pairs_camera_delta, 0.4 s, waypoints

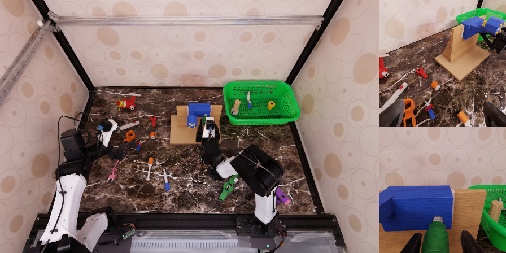R 79 -20 910, 2 -86 51, 100 3 1, 44. L -260 41 789, 62 -40 68, 75 56 -36, 90. Camera 912, 0 -53 -85

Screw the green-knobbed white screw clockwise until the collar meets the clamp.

R: position x=-5 y=+0 z=+7 rotation rx=-1.0 ry=-0.2 rz=-1.3 grip=+1 | L: grip=-1
